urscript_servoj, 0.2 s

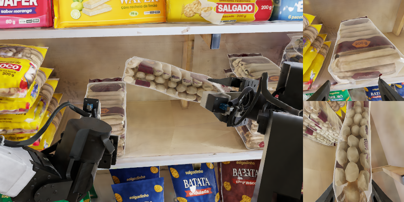R joints -28 51 22 14 -67 -83, 278 -203 226, 77 63 -10, 29 -20 94, 50. L joints -56 69 15 26 -51 -14, 264 74 126, 96 -2 -28, -6 -99 -12, 74. Camera -249 -23 534, 85 -7 -52, -8 -100 0
servoj([-0.4973, 0.8904, 0.3855, 0.2424, -1.1677, -1.4570]) # right
rq_move(115) # right
servoj([-0.9816, 1.2033, 0.2654, 0.4554, -0.8902, -0.2504]) # left
rq_move(49) # left

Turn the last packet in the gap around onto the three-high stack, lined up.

rq_move(133) # right
servoj([-0.9209, 1.2474, 0.3065, 0.5157, -0.8137, -0.2445]) # left
rq_move(50) # left
